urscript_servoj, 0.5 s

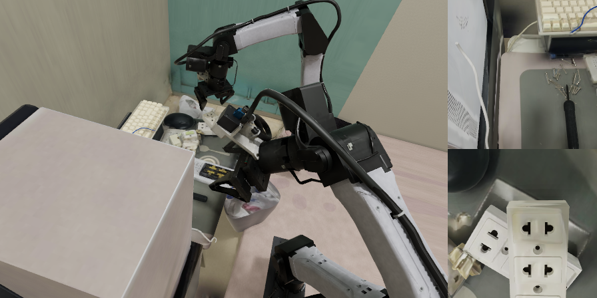R joints 17 101 84 -65 9 60, 349 -196 128, 19 -10 -98, -69 -73 -5, 77. L joints -50 42 68 -70 -39 -32, 189 217 316, 84 -2 -54, -2 -100 1, 92. Camera 99 542 722, 18 -66 -73, -96 -28 1
servoj([0.2931, 1.7566, 1.4603, -1.1311, 0.1634, 1.0497]) # right
rq_move(42) # right
servoj([-0.8654, 0.7414, 1.1850, -1.2154, -0.6736, -0.5529]) # left
rq_move(0) # left

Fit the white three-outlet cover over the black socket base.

servoj([0.2753, 1.8264, 1.3295, -1.0017, 0.1604, 1.0116]) # right
rq_move(41) # right
